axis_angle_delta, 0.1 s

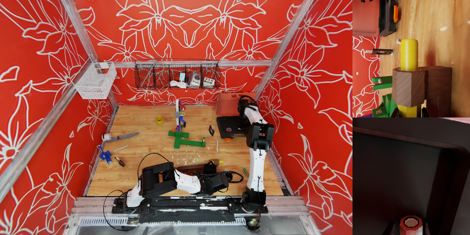R 494 -417 23, 6 -24 -97, -98 -20 -1, 31. L 201 -136 58, 85 -29 -44, -47 -6 -88, 23. Camera -138 59 881, 65 1 -76, 0 -100 -1

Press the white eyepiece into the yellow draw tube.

right position: 0.0 0.0 0.1; gripper: 0.0
left position: 0.0 0.0 0.0; rotation: 0.44 -0.59 0.68 0.1; gripper: 1.3
